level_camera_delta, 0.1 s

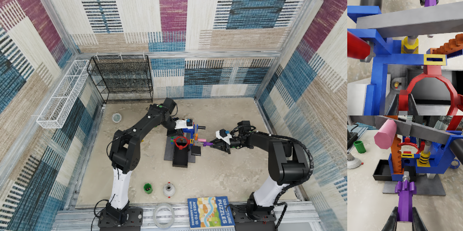R 192 806 431, -93 36 10, 11 1 99, 18. L 30 791 488, 57 82 -4, -10 1 -100, 10. Camera 915, -2 79 62, 100 2 0

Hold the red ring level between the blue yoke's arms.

R512486499500500500482 L501500500499500497490
